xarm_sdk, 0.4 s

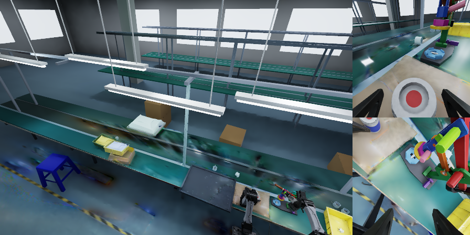R 272 -179 241, 45 3 -89, 61 -74 29, 60. L 402 66 56, 51 -85 -13, -86 -51 -4, 89. Camera -861 589 1754, 80 25 -54, 30 -95 0
right.set_servo_cartesian([271.8, -178.9, 240.5, 162.3, -20.2, 46.1])
right.set_gripper_position(558)
left.set_servo_cartesian([401.5, 66.4, 55.7, -162.4, -82.3, -76.8])
left.set_gripper_position(826)

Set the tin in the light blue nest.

right.set_servo_cartesian([271.7, -178.9, 240.4, 162.4, -20.1, 46.0])
right.set_gripper_position(555)
left.set_servo_cartesian([402.0, 64.3, 41.9, -177.2, -82.2, -61.4])
left.set_gripper_position(828)
